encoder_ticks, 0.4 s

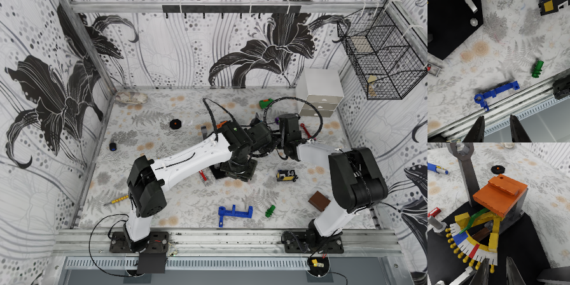R joints 15 99 48 8 -41 -31, 369 -95 107, 38 78 -50, 90 -44 1, 21. L joints -60 112 108 -80 10 -36, 178 -45 176, -6 -16 -99, -39 -90 17, 26. Camera -125 39 903, 52 1 -86, 0 -100 -1
2216,3171,2599,2142,1580,1698,21,1371,3318,3273,1143,2157,1634,26

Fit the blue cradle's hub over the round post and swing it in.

2216,3171,2599,2142,1580,1698,21,1258,3307,3119,1200,2088,1334,26
